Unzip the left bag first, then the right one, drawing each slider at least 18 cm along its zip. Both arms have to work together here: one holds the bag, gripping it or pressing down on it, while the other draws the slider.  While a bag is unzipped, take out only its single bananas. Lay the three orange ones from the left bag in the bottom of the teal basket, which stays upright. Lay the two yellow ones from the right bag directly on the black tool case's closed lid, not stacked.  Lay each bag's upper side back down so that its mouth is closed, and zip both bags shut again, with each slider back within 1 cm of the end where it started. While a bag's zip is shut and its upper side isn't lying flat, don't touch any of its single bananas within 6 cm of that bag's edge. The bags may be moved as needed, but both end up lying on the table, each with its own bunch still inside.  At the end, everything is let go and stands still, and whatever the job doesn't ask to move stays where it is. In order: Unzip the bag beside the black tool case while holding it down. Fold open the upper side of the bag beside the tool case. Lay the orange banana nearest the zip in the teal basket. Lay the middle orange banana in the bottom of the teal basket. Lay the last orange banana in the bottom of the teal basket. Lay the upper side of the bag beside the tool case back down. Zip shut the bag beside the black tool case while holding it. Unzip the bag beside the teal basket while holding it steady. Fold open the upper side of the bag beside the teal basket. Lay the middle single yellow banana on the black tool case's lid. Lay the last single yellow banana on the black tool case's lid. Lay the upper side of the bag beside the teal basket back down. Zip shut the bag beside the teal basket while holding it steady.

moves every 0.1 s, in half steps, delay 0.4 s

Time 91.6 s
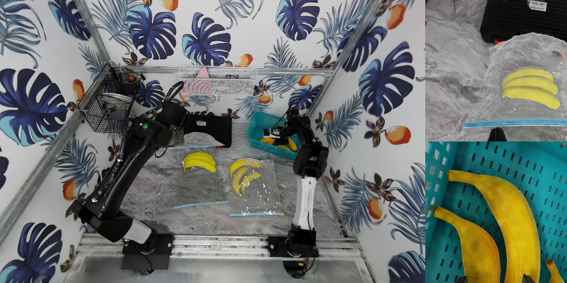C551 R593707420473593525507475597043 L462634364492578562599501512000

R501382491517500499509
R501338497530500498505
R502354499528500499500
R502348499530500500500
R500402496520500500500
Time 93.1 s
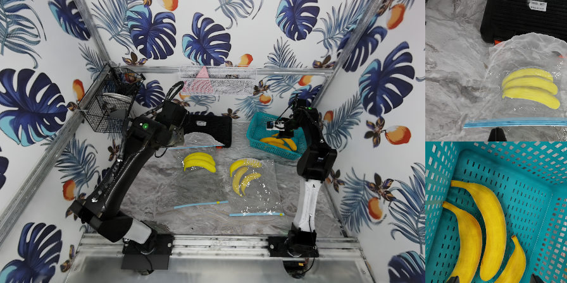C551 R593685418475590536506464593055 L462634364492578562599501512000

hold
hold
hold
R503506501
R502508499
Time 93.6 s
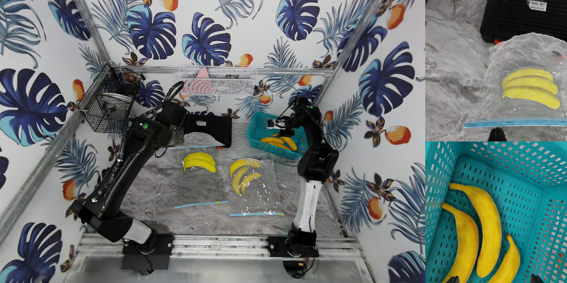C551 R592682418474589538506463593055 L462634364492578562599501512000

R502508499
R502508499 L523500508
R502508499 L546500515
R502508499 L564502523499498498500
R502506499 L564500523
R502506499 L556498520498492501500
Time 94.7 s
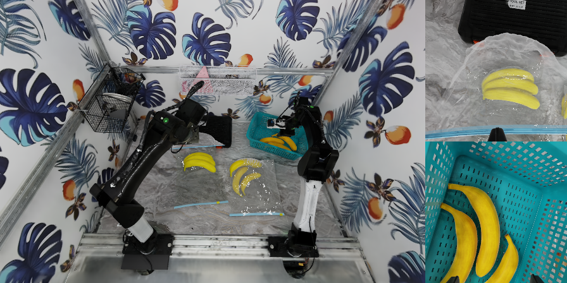C551 R592682418474589538506462592055 L477636368496580560600498509000

R500506500 L486568528500494504500
R500504500 L484562533504494500500
L492534508509496496500
L499514483512498493500
L505506455509500492500
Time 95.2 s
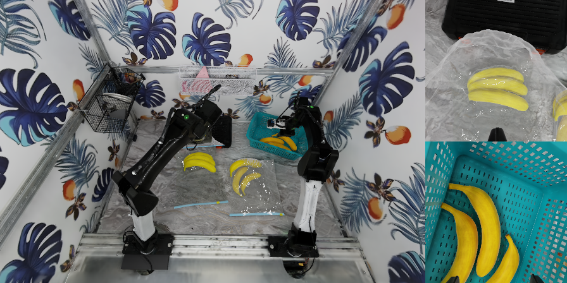C551 R592682418474589538506462592055 L486645373493583556600502510000

L506508439508498492500
R495480493497514503500 L507514434504496494500
R489460485492530508500 L502522434503494497500
R475444467487540510500 L499528437503492497500
R464426452485546511500 L497532438501492497500
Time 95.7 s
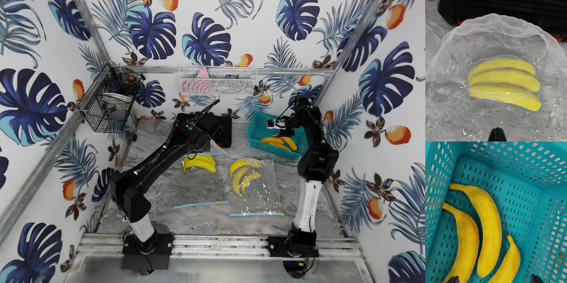C551 R592682418474589538506463593055 L485658370492584553599503510000

R451416441484546509500 L496534441503492497500
R441406432486546508500 L496536445503490497500
R438418426486544508460 L495542448501490497500
R439436424482544508460 L495544452501490497500
R440452426480544509463 L496550456501492497500
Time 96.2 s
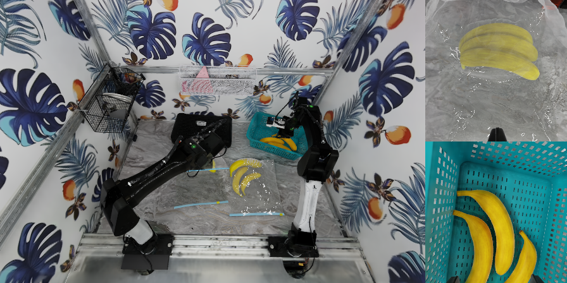C551 R590680414476591534526472592055 L488666355494586550600502508000

R438460431479544507485 L497552458501492497500
R434468428477544508495 L499552461502492495500
R433470431479544507500 L500554463502492495500
R433476431479542507500 L500556465502494495500
R434480432479542507500 L502558469499494494500
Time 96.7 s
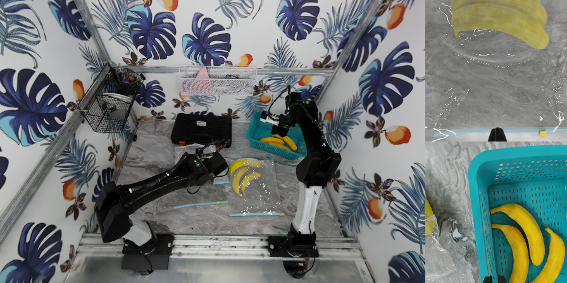C551 R577670403478593530549484586003 L489679343493588546600503509000

R434488437481542506500 L503562472499494494500
R433492439481540506500 L504564474498494494500
R434498441482538503500 L507566475498494494500
R433500446483536505500 L507570475496496495500
R435504445484536504500 L507568480494496496500
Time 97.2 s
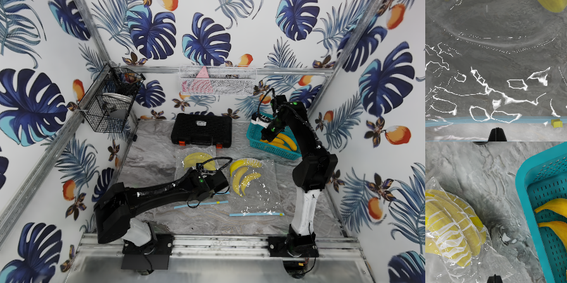C551 R563670392478596519569501573000 L488693334492590544599504510000

R437504449484536504500 L506566482492496497500
R436504451487534505500 L504552490495496498500
R433504455490532507500 L504542494
R433508455488530507500 L502524495
R431510455488530507500 L499514498
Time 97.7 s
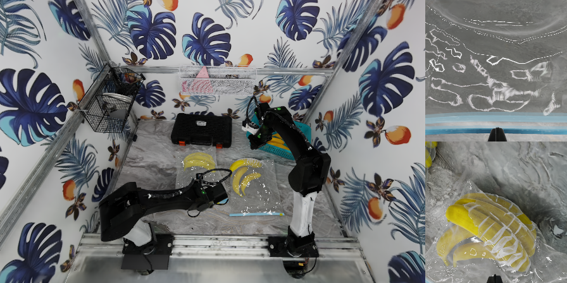C551 R549676381479597507582514555000 L489707329494591541599502511000

R431512455488530507500 L497488497
R432516453488530507500 L491466495
R434518452486530508500 L519468490495498504530
R433516455486530508500 L552470484494498502530
R434516457486530508500 L575484481494498502521
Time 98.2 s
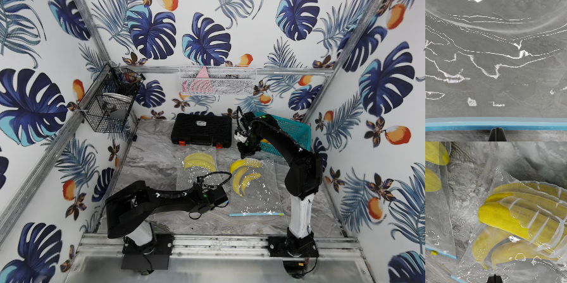C551 R537683371478598497591521537000 L491712329496591540599499512000

R436520458486528508500 L569504479492498506500
R454512469490522507500 L537508484492496508500
R460514473489520505500 L525514492494494507500
R465512478489520505500 L522518495495496509500
R466518476486518504500 L525522498497496508500
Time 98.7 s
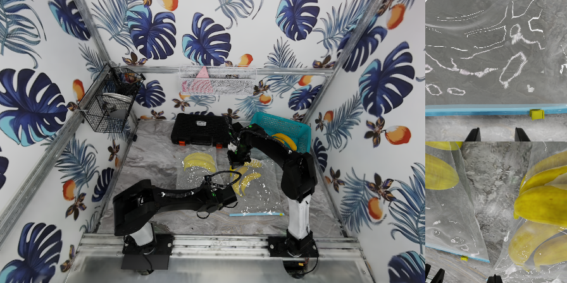C551 R525692362476596488595526517000 L502708327499592540599497510029

R467520475488514503500 L523520497497498508500
R474522481487514501500 L512508497
R480522483487512501500 L504502498
R483520486487512501500 L499498498
R486518487487510501500 L497498499
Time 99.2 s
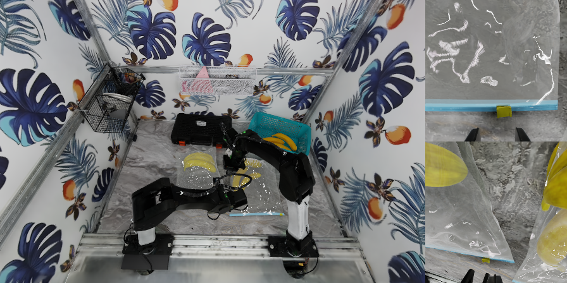C551 R519696356471594483596529501000 L509712326497593537599499511029

R486518487489508500500 L497498499
R486518487488508498500 L497498499
R488516488490506498500 L495498498
R491510489493502499500 L492500497
R492504491 L490502498
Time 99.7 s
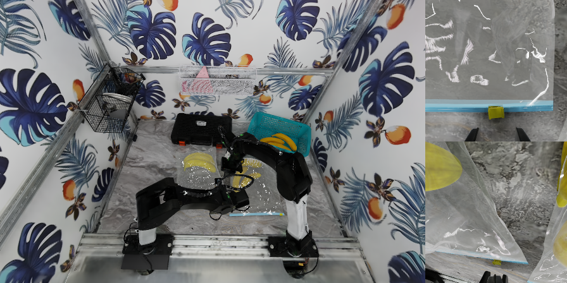C551 R517699354469593479595530490000 L511713326497593537599499512029

R492500491 L495502498
R494500492
R494500492
R495502493
R496502495
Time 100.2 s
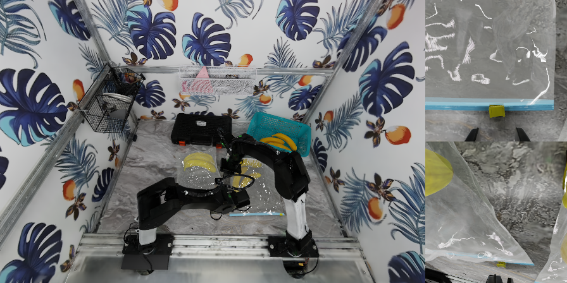C551 R516702354468591476594529484000 L511713326495593536599501512029

R499502498
hold
hold
hold
R501504502 L503510501
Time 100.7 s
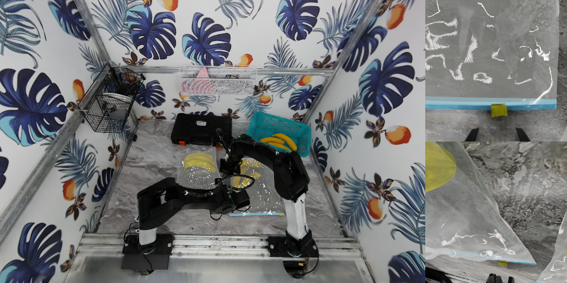C551 R515702353468591475594529485000 L510713326494593536599501512029

R498510501 L502520499
R497514499 L502530499
R497516497 L502534499
R498514496 L497528499
R497512497 L496520500
R497514497 L496512500
R499518498 L496510500
R499522498 L493510499
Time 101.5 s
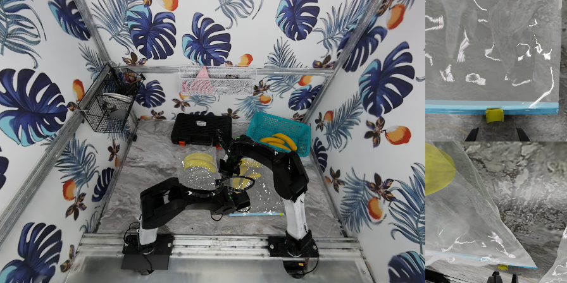C551 R514703353468591475594529485000 L511716326494593536599501512029

R500518500 L493510499
R500518500 L493508499500500500492
R500522500 L498504501502500499492
R500522500 L500500500502500499495
R503522501 L501498502502500499477
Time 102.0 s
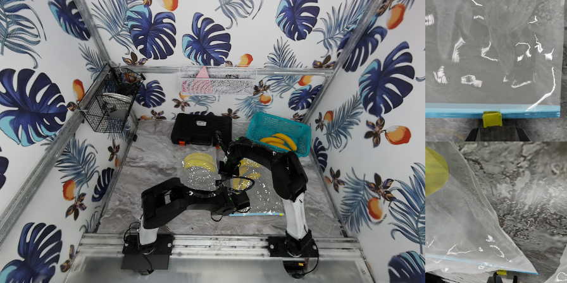C551 R514705352468591475595529486000 L511718326495593536599501512029

R503522503 L501498502502500499477
R503520503 L499498503500500500489
R504520505 L499498503500500500489
R504520505 L499498503500500500489
R504518505
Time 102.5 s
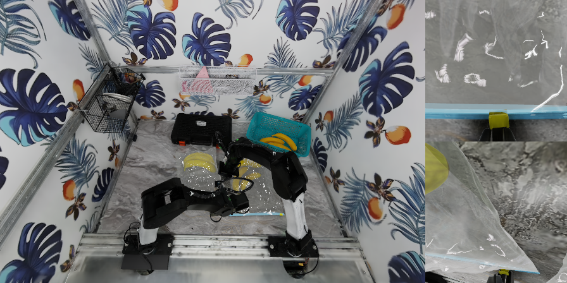C551 R513706352467591474594530485000 L511719325495593536599501512011

R503518503
R503518503
R503518503
R504518505
R504518505
R504518505
R504518505
R504518505
R503518503
R503518503
R504518505
R504518505
R504518505 L483496496
R504518505 L467494494
R504518505 L444494491
R504518505502502495500 L431494490
R507518506504502494500 L426494490
R507518506504502494500 L426494490
R507518506504502494500 L429494491
R507518506504500494500 L431494490
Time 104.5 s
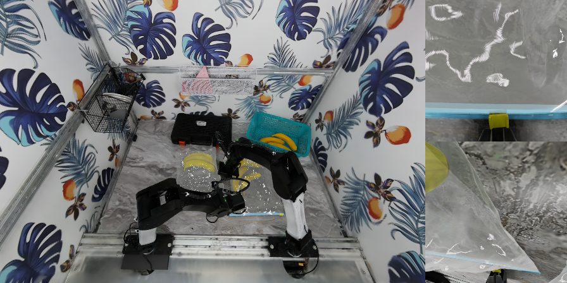C551 R513706351466590473594531485000 L505719325495593536599500512011

R508518508504500494500 L431494492
R508518508504500494500 L431494492
R508518508504500494500 L433494491
R509518507504500494500 L436496493
R509518507506500493500 L436496493
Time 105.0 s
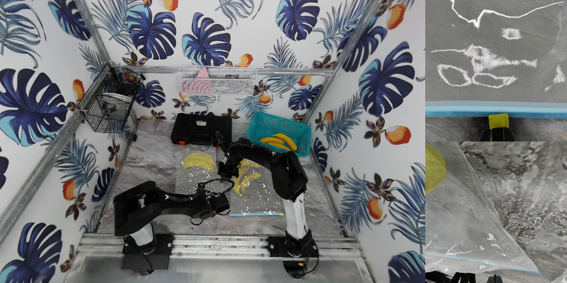C551 R513706351465590473594531484000 L490718323494593536599502512011

R509518507506500493500 L436496493
R509518507506500493500 L436496493
R509516507504500494500 L439496494
R509516507505500491500 L438498492
R509516507505500491500 L438498492
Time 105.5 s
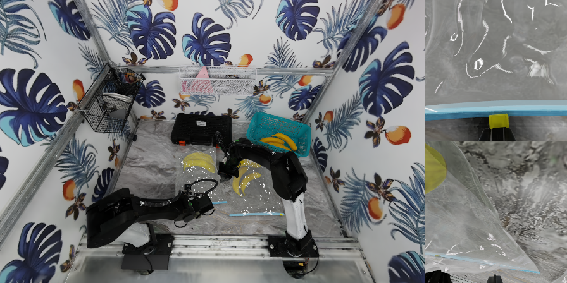C551 R513706351465590473594532484000 L474718321494593537599502512011

R509516507505500491500 L461498495
R509516507505500491500 L486498497
R512518508505500491500
R515518509504502490500 L506500499
R515496509504502490500 L506502499
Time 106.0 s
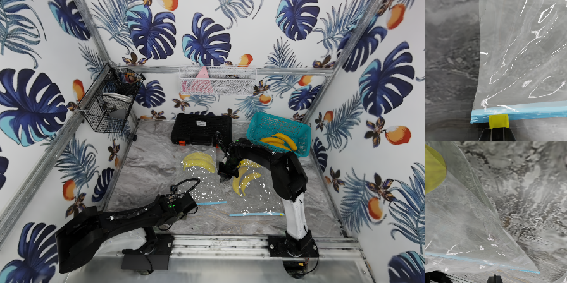C551 R512706351464589473593532484000 L459717319493593537599502512011

R515474509504502490500 L506500499
R533464506504502490500 L496500500
R548454501505502491500 L484500498
R560446494504502494500 L462502499
R570434492 L447502499
R554436494 L441502499
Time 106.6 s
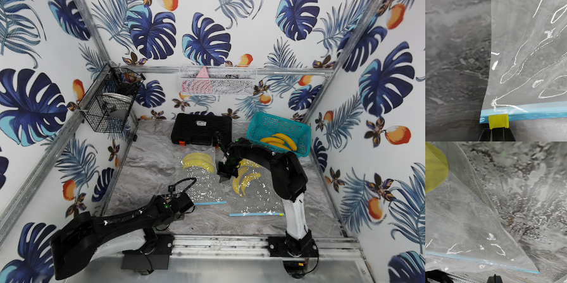C551 R512706351465590473594532485000 L458717319494593537599502512011

R533446495 L447500499
R519462494 L459502500501508502490
R514470492 L477502501501510502490
R512468493 L484500503501510502490
R513468495 L488500503500510500490
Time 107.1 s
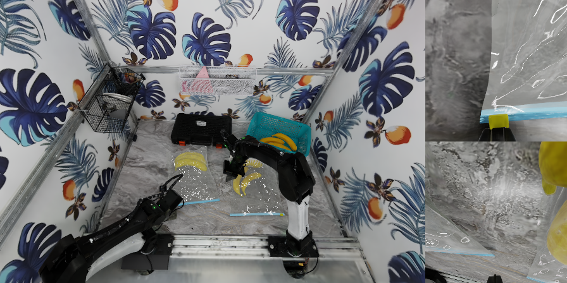C551 R520702351469592475595528484000 L449717319495593536599499516011

R509470496 L485498506502506499490
R506476499 L487500505504506498490
R503488501 L492500506504506498490
L493500505504506498490
R500500504 L492500506
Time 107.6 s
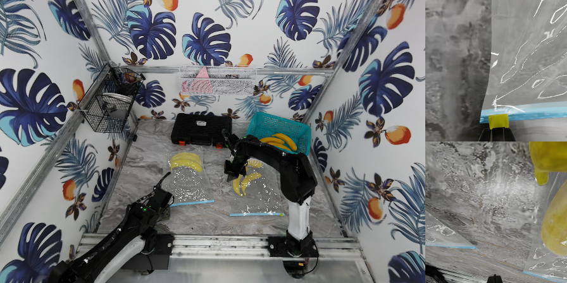C551 R521699350469592475595528485000 L442717318494593536599500515011

R498500505 L492500506
R498500505 L496500506
R497500503 L502500506
R497500503 L505500507
R497500503 L507500506
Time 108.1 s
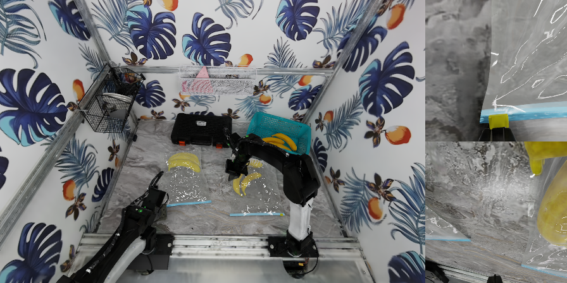C551 R522697350469592475595528485000 L439717318494593536599501514011

R497500503 L505500507
R497500503 L505500507
L505500507
L504500505
L502498506
